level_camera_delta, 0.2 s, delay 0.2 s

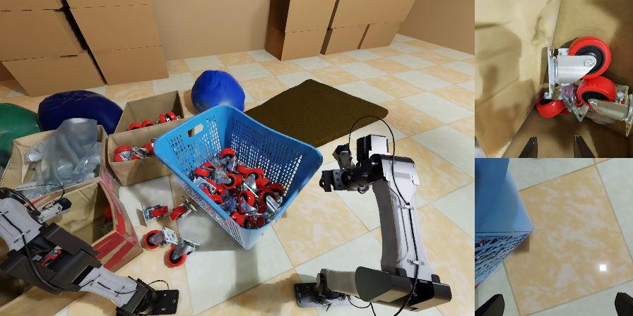R 347 535 384, -4 89 46, 100 2 5, 92. L -669 637 247, -38 92 7, 76 35 -54, 32. Camera 833, 1 73 68, 100 -1 0

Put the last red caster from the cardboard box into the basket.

R500500500500500500501 L485521504499501496501
